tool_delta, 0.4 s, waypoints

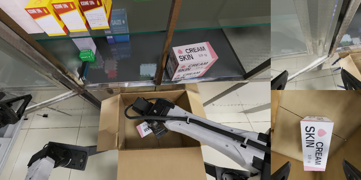R 55 587 81, 1 100 1, 52 0 -86, 92. L -396 282 121, 11 53 84, 99 0 -13, 92. Camera 600, -6 90 42, 100 7 0

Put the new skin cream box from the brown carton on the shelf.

R493499562501499502500 L500500500
